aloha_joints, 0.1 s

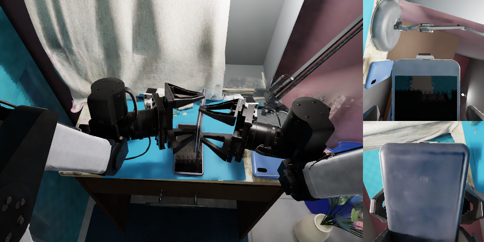R joints 15 108 37 67 -60 102, 346 13 160, 26 96 -3, -27 4 -96, 68. L joints -8 107 41 52 63 -93, 374 28 149, 32 -94 -11, 28 -2 96, 94. Camera 46 38 581, 59 4 -81, 6 -100 -1
[-0.135, 1.861, 0.710, 0.906, 1.100, -1.615, 1.00, 0.259, 1.888, 0.646, 1.170, -1.049, 1.775, 0.72]

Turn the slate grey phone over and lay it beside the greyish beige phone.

[-0.139, 1.859, 0.707, 0.915, 1.094, -1.614, 0.61, 0.259, 1.888, 0.646, 1.170, -1.049, 1.775, 0.61]
